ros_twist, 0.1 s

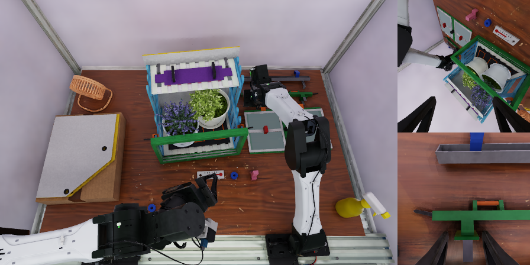R 558 -220 15, 45 0 -89, -1 -100 0, 49. L 149 7 282, 67 -49 -56, -6 72 -69, 83. Camera 9 11 875, 42 0 -91, -2 -100 -1

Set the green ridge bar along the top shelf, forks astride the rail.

right_twist: {linear: {x: 0.002, y: 0.002, z: 0.004}, angular: {x: 0.00, y: 0.00, z: 0.00}}
right_gripper: {position: 0.050}
left_twist: {linear: {x: 0.000, y: 0.000, z: 0.000}, angular: {x: 0.00, y: 0.00, z: 0.00}}
left_gripper: {position: 0.084}
